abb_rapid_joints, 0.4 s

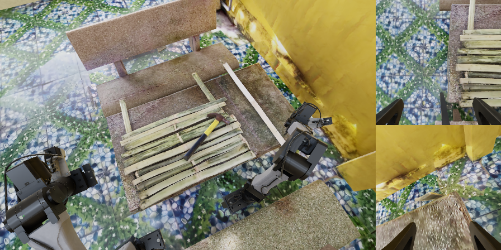R joints -60 99 55 3 24 46, 166 -681 88, -1 -79 -62, -88 30 -36, 72. L joints 13 76 98 -83 7 11, 276 306 304, 49 0 -87, 1 -100 1, 92. Camera 17 31 927, 41 -18 -89, -41 -91 0
T_ROB_R: MoveAbsJ [-60.2,99.0,54.7,2.9,24.0,46.4], vmax, fine, tool0;
T_ROB_R: g_MoveTo 71.7;
T_ROB_L: MoveAbsJ [13.3,76.0,98.3,-83.1,7.5,10.7], vmax, fine, tool0;
T_ROB_L: g_MoveTo 92.0;

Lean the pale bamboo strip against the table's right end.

T_ROB_R: MoveAbsJ [-64.7,94.7,61.6,-22.3,13.1,65.5], vmax, fine, tool0;
T_ROB_R: g_MoveTo 72.1;
